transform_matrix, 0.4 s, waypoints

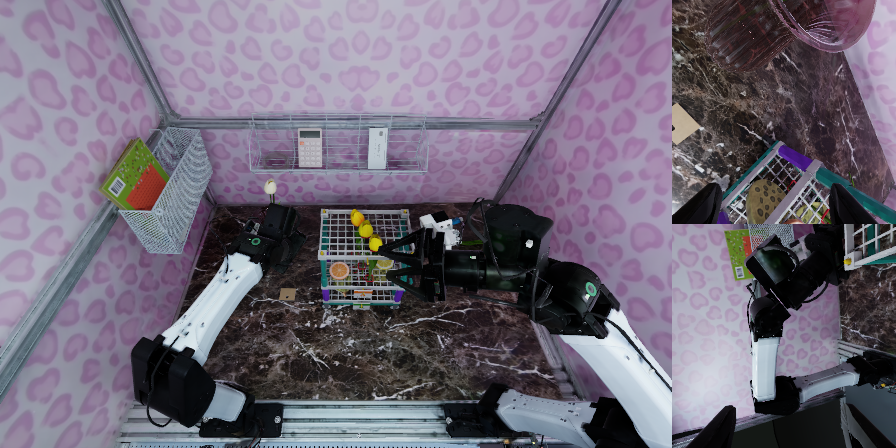R 179 -28 461, 27 91 -31, -13 -28 -95, 67. L 375 193 226, 59 -5 -81, 66 -54 52, 66. Camera -81 59 886, 63 1 -77, 0 -100 -1
right matrix: 0.953 -0.127 0.273 0.179 -0.299 -0.283 0.911 -0.028 -0.039 -0.950 -0.308 0.461; gripper: 0.067
left matrix: 0.465 0.663 0.587 0.375 0.839 -0.542 -0.054 0.193 0.282 0.517 -0.808 0.226; gripper: 0.066

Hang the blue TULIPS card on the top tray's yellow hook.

right matrix: 0.978 -0.093 0.188 0.076 -0.209 -0.373 0.904 -0.022 -0.014 -0.923 -0.384 0.474; gripper: 0.068
left matrix: 0.267 0.929 0.255 0.360 0.962 -0.273 -0.013 0.211 0.058 0.249 -0.967 0.136; gripper: 0.067
